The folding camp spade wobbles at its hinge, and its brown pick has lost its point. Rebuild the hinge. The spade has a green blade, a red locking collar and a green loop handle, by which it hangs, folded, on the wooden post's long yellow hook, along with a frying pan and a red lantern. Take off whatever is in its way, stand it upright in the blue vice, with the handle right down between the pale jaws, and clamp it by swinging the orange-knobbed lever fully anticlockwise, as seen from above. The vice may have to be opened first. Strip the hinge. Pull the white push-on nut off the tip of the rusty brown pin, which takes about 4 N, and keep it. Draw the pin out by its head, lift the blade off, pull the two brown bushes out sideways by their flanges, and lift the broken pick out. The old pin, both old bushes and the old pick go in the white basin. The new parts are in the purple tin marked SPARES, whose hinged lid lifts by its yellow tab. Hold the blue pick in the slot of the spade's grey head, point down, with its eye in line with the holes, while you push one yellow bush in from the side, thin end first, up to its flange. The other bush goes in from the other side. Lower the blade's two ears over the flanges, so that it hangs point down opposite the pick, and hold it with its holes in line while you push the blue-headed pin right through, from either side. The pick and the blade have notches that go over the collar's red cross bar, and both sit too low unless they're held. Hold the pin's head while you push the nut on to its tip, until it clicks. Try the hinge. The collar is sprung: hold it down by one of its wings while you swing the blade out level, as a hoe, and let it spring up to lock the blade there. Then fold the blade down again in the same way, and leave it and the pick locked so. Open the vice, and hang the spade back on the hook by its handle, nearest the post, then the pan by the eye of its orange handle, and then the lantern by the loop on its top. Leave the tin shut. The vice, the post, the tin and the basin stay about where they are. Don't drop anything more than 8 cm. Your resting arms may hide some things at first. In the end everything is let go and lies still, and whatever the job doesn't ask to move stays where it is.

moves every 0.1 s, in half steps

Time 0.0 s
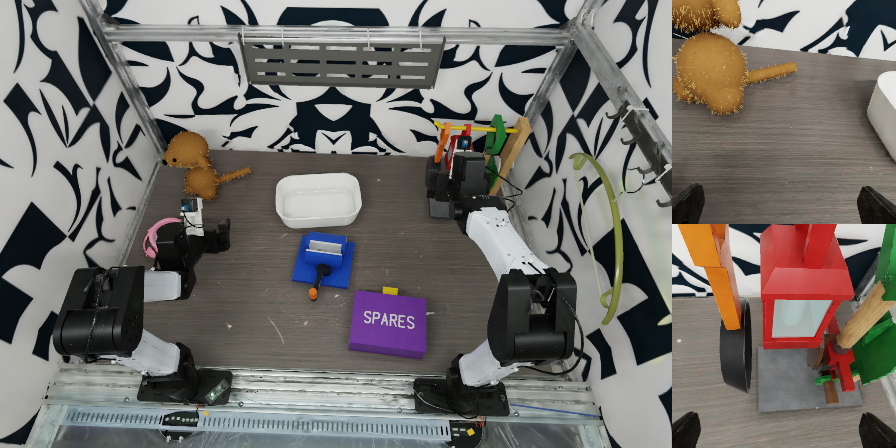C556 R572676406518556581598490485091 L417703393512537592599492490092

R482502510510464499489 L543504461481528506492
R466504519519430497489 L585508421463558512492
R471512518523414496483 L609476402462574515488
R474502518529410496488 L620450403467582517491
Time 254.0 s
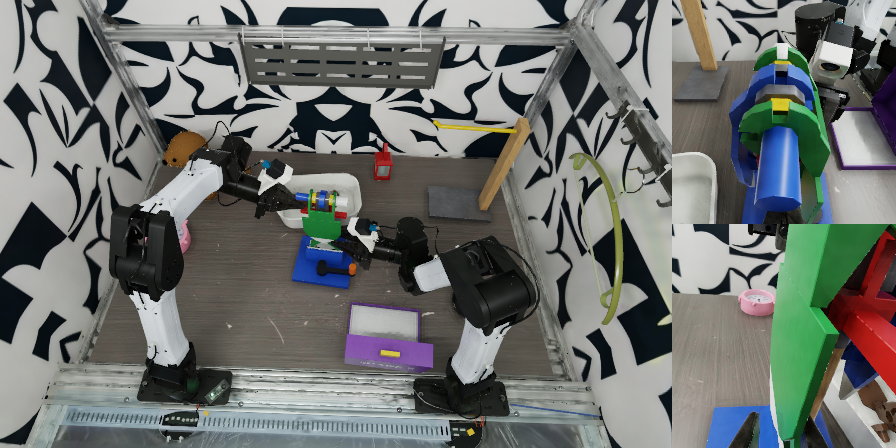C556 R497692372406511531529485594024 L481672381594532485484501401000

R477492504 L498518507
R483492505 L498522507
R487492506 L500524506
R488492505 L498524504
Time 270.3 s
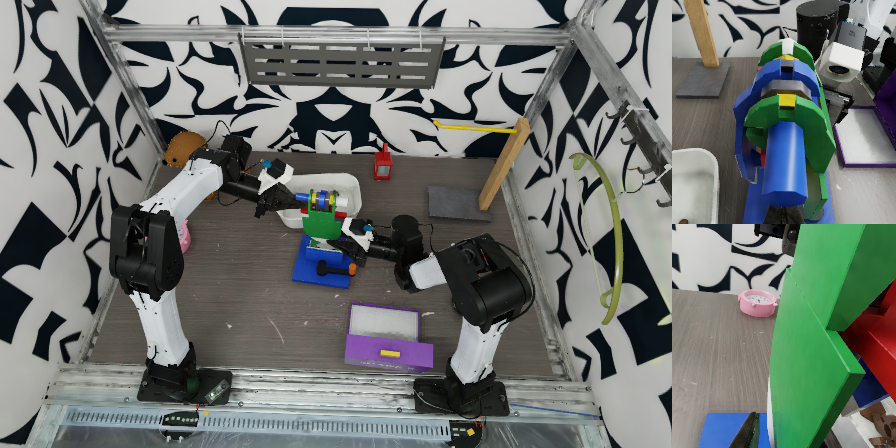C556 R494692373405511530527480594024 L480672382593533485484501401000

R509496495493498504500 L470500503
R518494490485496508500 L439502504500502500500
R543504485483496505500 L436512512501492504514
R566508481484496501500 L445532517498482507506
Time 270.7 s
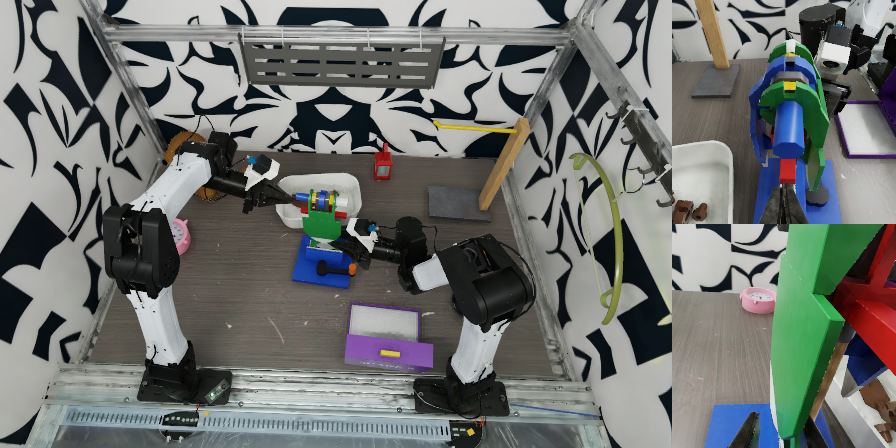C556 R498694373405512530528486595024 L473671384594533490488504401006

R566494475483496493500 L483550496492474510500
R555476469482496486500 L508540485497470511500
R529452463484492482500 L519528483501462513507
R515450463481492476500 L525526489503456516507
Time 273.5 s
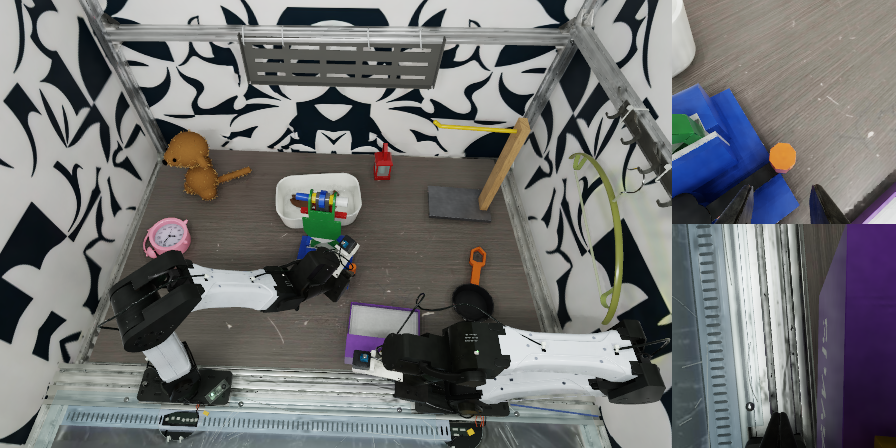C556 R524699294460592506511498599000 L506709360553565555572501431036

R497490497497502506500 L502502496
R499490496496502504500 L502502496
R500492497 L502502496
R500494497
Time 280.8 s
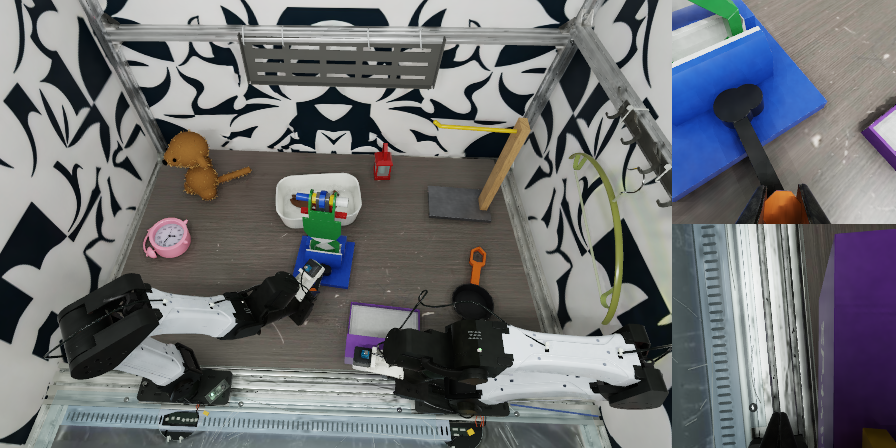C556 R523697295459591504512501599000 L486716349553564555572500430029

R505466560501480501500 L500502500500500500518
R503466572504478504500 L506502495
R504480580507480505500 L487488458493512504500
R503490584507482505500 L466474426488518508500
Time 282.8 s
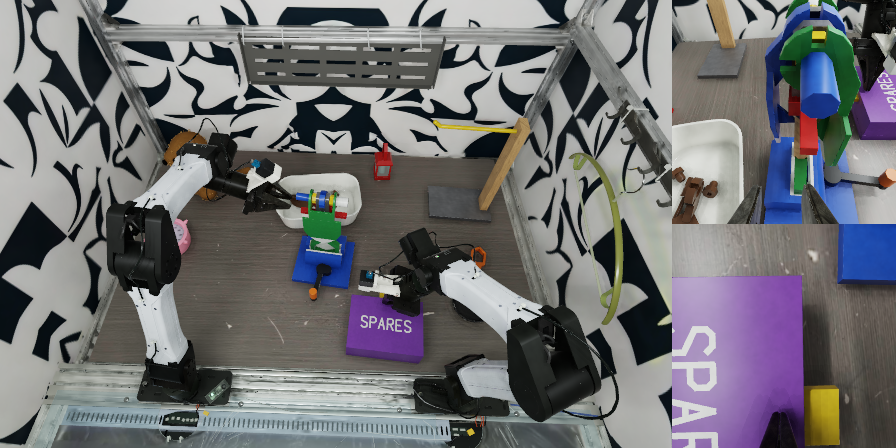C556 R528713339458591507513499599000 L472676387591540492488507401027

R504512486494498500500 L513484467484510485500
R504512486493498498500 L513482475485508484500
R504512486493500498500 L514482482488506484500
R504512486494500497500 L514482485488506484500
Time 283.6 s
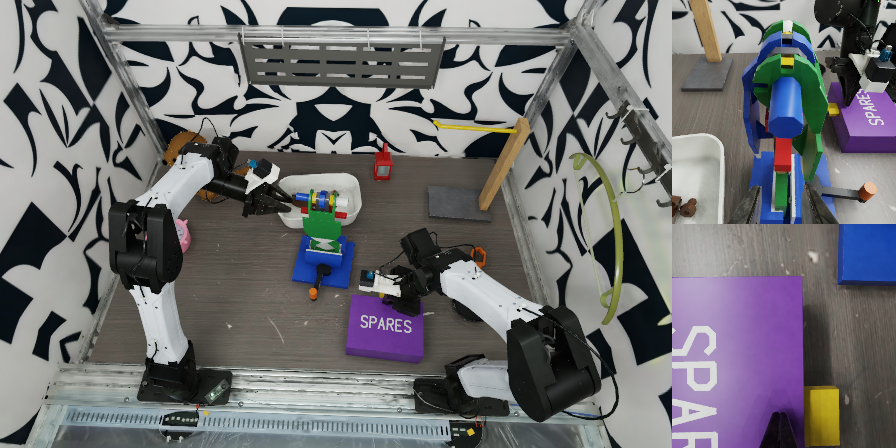C556 R528713339457590507513499599000 L473673383593533485484501401027

R505512488494500497500
R505512488494500497500
R505512488494500497500
R505512488494500497500
R504512486494500497500 L515506508503498503500
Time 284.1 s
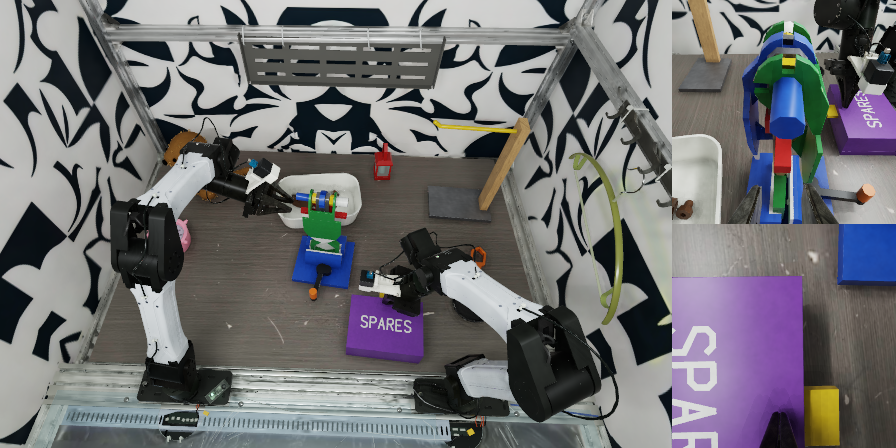C556 R528713339457590507513499599000 L473673383593532485484500401027

R505512488494500497500 L529510514504496504500
R505512488494500497500 L548518508504498504500
R505512488494500497500 L555524499
R504512486494500497500 L540516494504498504500
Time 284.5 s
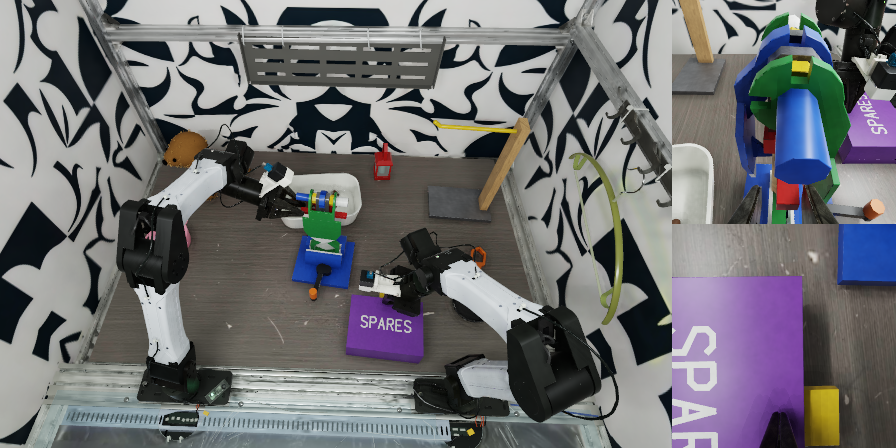C556 R528713339457590507513499599000 L481678382593532482482497402027

R505512488494500497500 L519504494507496505500
R505512488494500497500 L500490503510494505500
R505512488493500498500 L493486504510494505500
R505512488493500498500 L493488504510494505500
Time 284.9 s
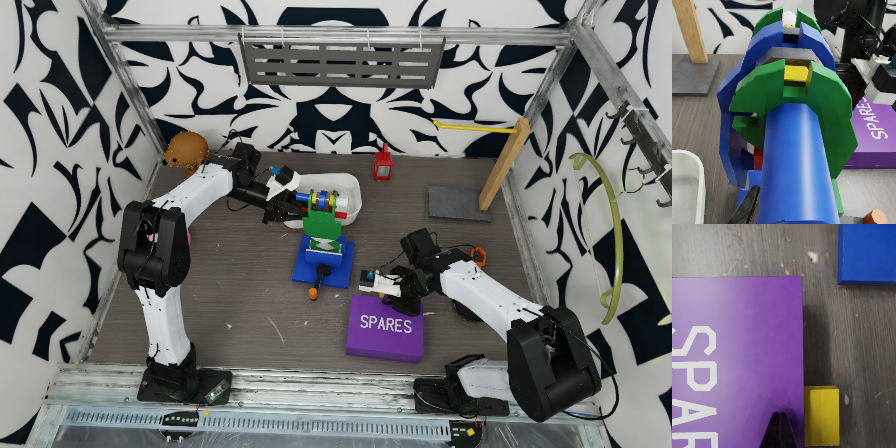C556 R528713339457590507513499599000 L484678381593532481481497402027

R504512486494500497500 L493492504510496505500
R504512486494500497500 L491492502510496505500
R504512486494500497500 L491492502508496506500
R505512488494500497500 L493492501507496505500
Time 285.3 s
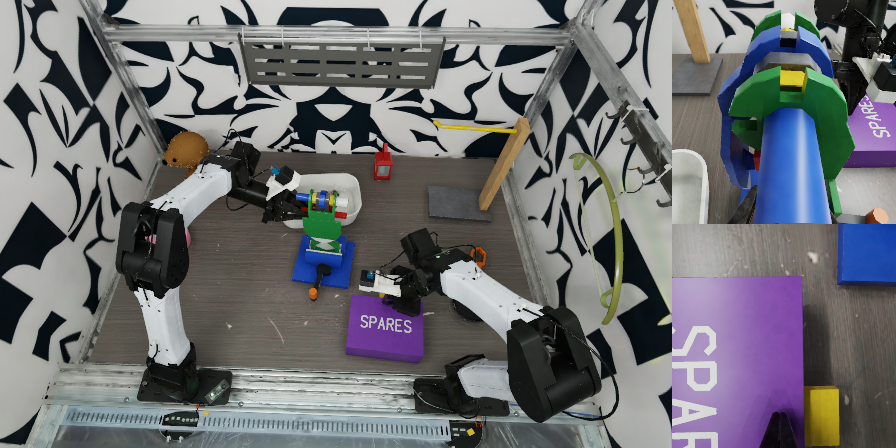C556 R528713339457590507513499599000 L484677381593533483482499402027

R505512488494500497500 L494496503504496502500
R505512488494500497500 L496502504
R505512488494500497500 L497506506
R505512488494500497500 L498504504
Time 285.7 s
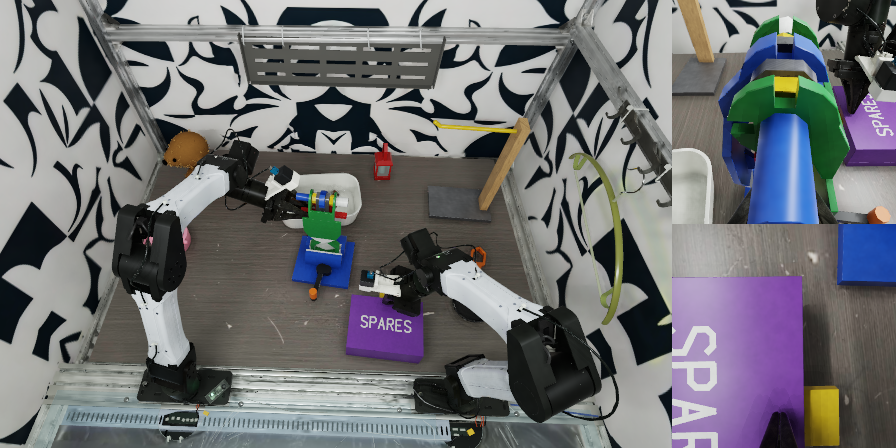C556 R528713339457590507513499599000 L483677381593534485483501401027

R505512488494500497500 L499502501
R505512488493500495500 L499502501
R505512488494500497500
R505512488494500497500 L500502500500500500474
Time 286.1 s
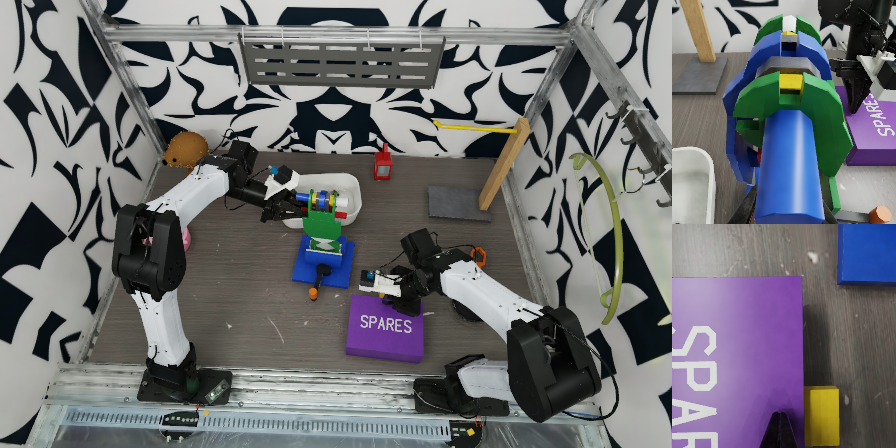C556 R528713339457590507513499599000 L483677382593534485484501401019

R505512488493500495500 L501502499500502500474
R505512488494500497500 L501502499500502500489
R505512488494500497500 L501502499500502500489
R505512488493500495500 L501502499500502500489
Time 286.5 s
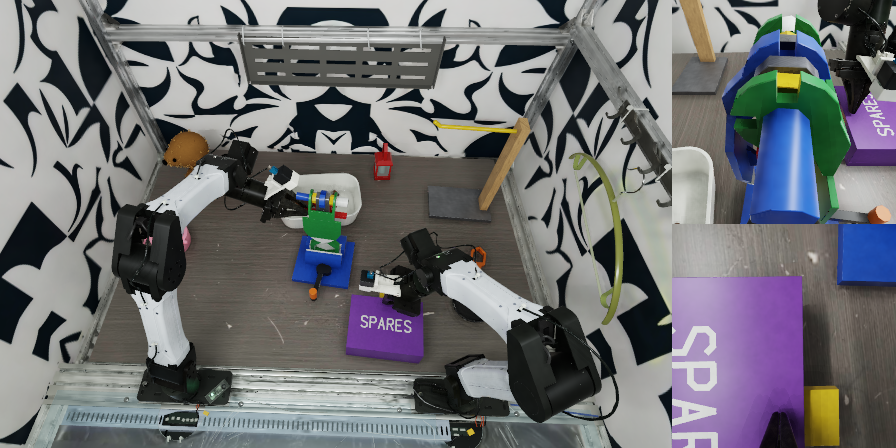C556 R528713339457590507513499599000 L483677381593534485484501401012

R504512486493500495500 L500482494496500501490
R505512488494500497500 L498462491491500502490
R505512488494500497500 L499440493491500502490
R505512488493500495500 L500420494493500501490
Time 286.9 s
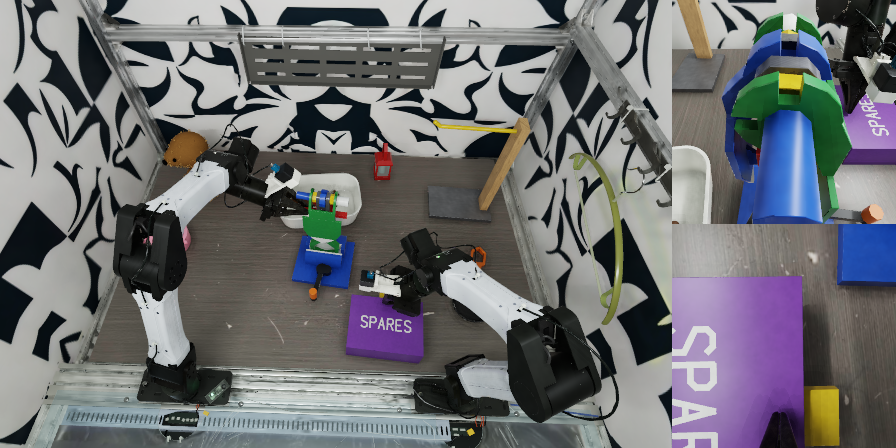C556 R528713339457590507513499599000 L483676381592536484483499401012

R505512488494500497500 L499408499499500496490
R505512488494500497500 L500402503503500492490
R505512488493500495500 L501424501503500492490
R505512488493500495500 L501444501502500490490
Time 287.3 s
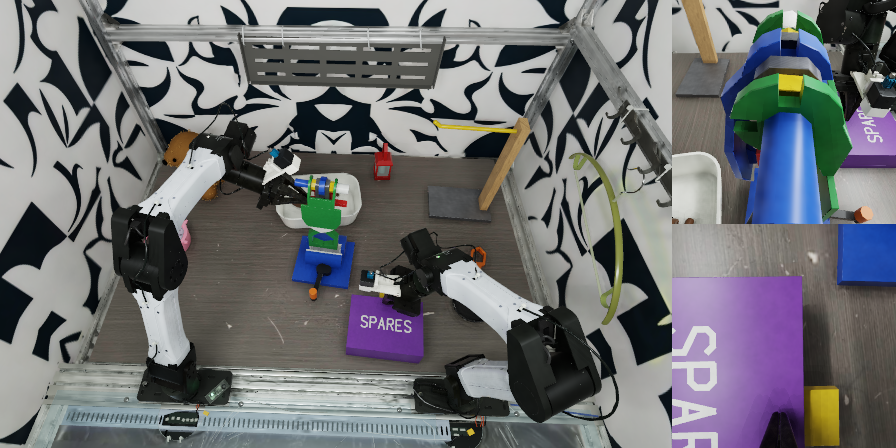C556 R528713339457590507513499599000 L483666382591540485484499401012

R505512488494500497500 L503462497501502489490
R505512488494500497500 L506462497501502486490
R505512488494500497500 L507460499504504483490
R505512488494500497500 L508458500502504482490
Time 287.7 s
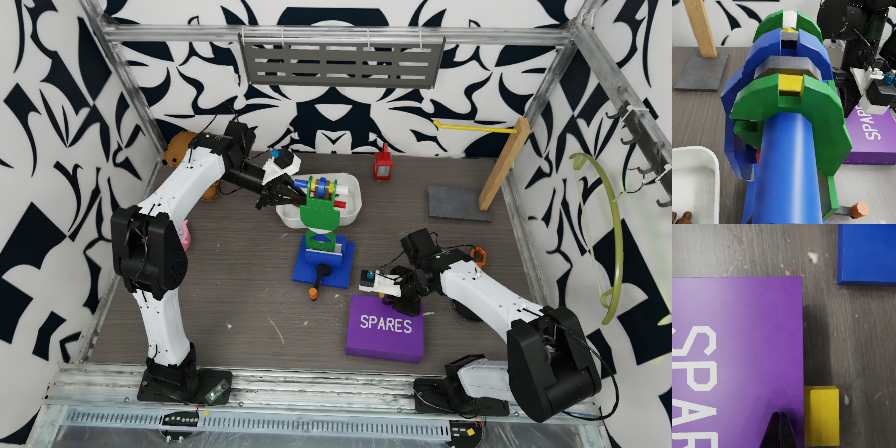C556 R528713339457590507513499599000 L482666382590541485485498401012

R505512488493500495500 L508458500504504483490
R505512488493500495500 L509462498501504483490
R505512488494500497500 L507470493499504484490
R505512488494500497500 L506478492498504486490
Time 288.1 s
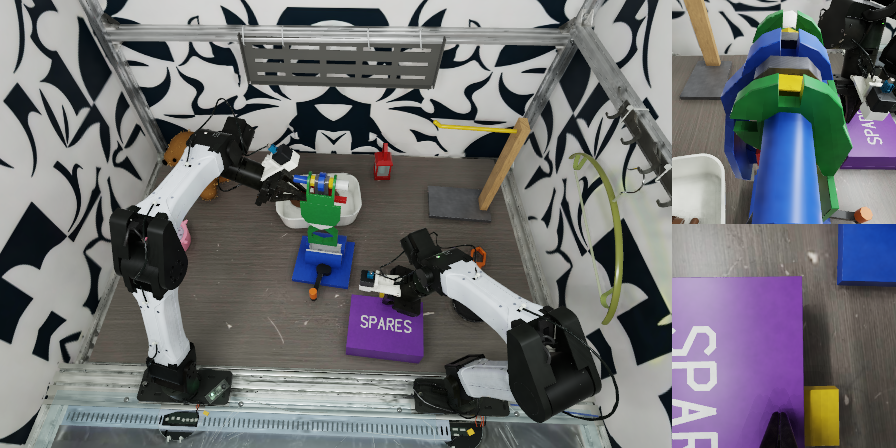C556 R528713339457590507513499599000 L483663382591539485484500401012

R505512488493500495500 L505484493498502489490
R505512488493500495500 L503488494499502493490
R505512488494500497500 L502494496
R505512488494500497500
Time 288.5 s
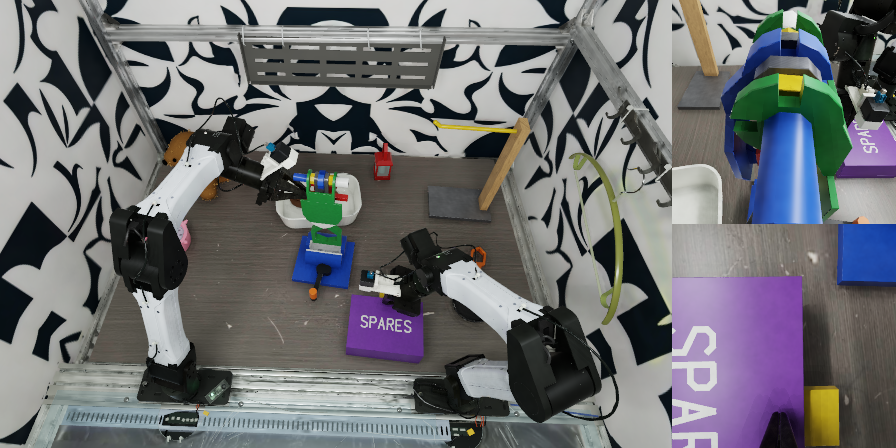C556 R528713339457590507513499599000 L483661382592535484483500401012

R505512488493500495500
R505512488493500495500
R505512488493500495500
R505512488494500497500 L504478507497494497490
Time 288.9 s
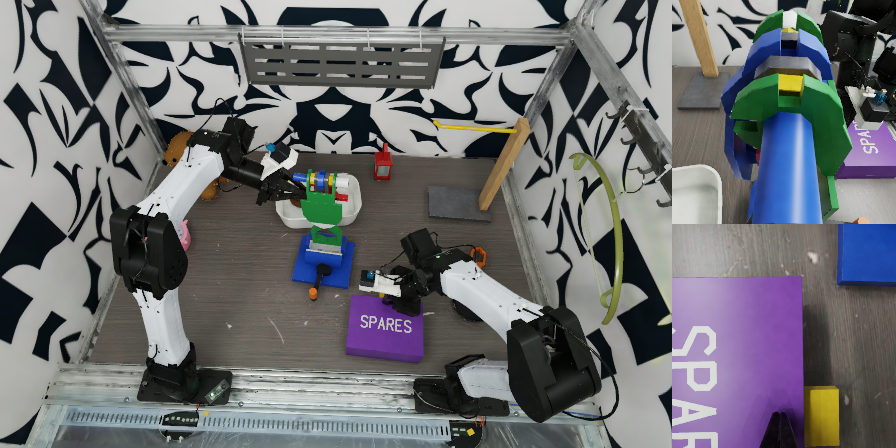C556 R528713339457590507513499599000 L483661382592535484483499401012

R505512488494500497500 L509452519496486493490
R505512488493500495500 L511444525495478486490
R505512488493500495500 L514442525495474480490
R505478482489504499500 L515446519497470479490
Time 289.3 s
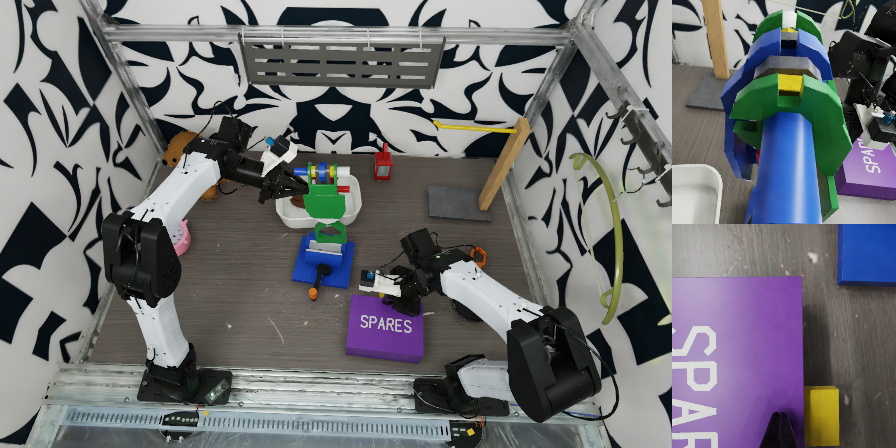C556 R528713339457590507513499599000 L484659384595530491494491401012

R503446476484506503500 L517448525498468477490
R496422496488520522514 L518450529498464477490
R486402523495534542507 L519448536500460476490
R487406539499548555506 L522446542499452474490
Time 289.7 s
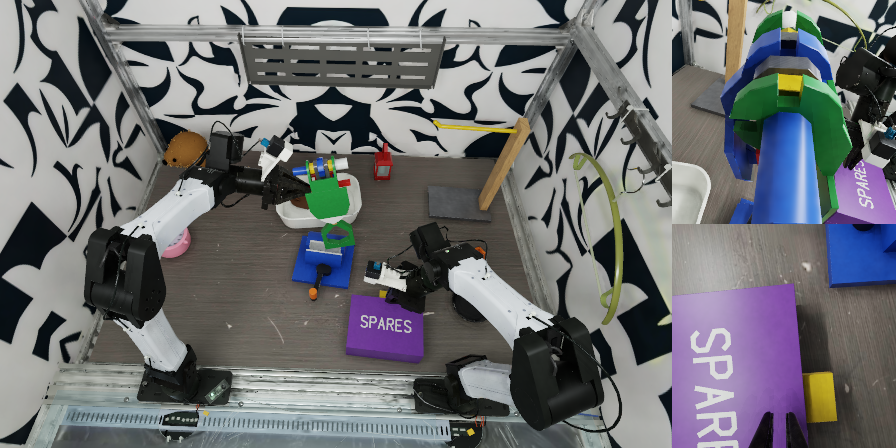C556 R529705339450586507524506597007 L485660383598520501506477403012

R486416542498552561500 L521444551500444473490
R486422542498554564506 L518444559499432472490
R489428542497554565500 L514440566496424469490
R492426545497554565506 L512438570495420467490
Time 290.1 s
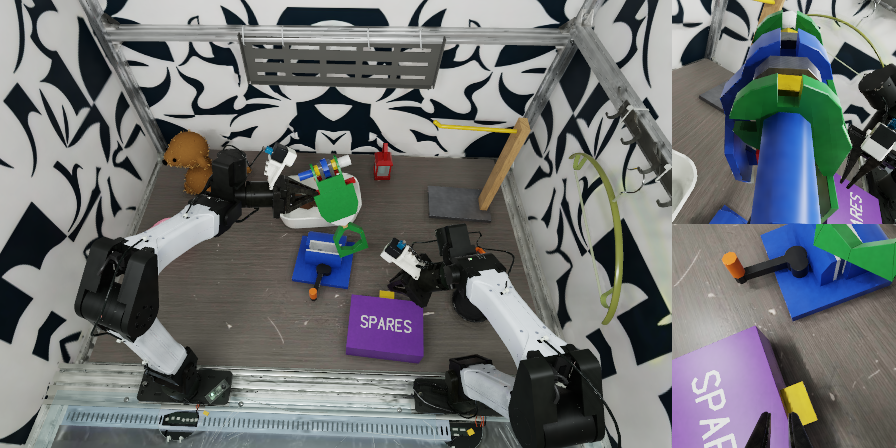C556 R530698345433571523548517586012 L489664384597516517523460411012

R493422549499554565500 L509432573495418464490
R496418552501554567506 L505428574495418461490
R499414552504556567500 L500424572494420460490
R504410555505558565506 L498418572494424457490
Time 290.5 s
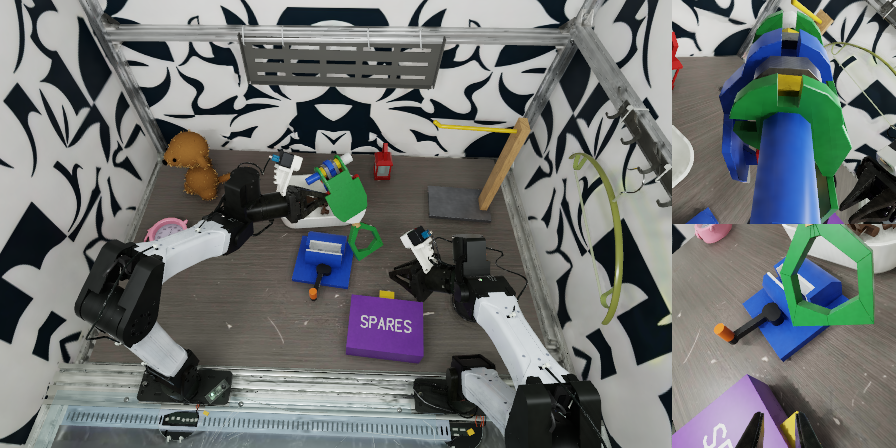C556 R531693350426555540563533570019 L493668386592517535538443427012

R505408557505558565505 L495414572495426456490
R510406559508560566507 L493410570495430453490
R515406559508562566505 L494414568494434454490
R521406559509564564506 L495420566491440451490
